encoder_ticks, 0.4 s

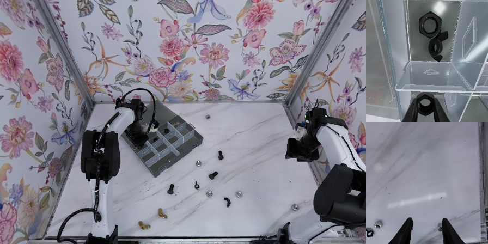R joints -18 93 78 -67 -2 -3, 303 -396 138, 13 0 -99, -26 -97 -3, 41. L joints -8 127 104 -66 0 41, 429 247 52, 2 0 -100, -75 -66 -2, 23. Camera -124 40 870, 64 0 -76, -1 -100 -1
1845,3109,2936,1284,2028,2012,41,1960,3496,3231,1298,2052,2520,23

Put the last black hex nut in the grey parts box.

1845,3109,2936,1284,2028,2012,40,1959,3494,3216,1294,2049,2525,9
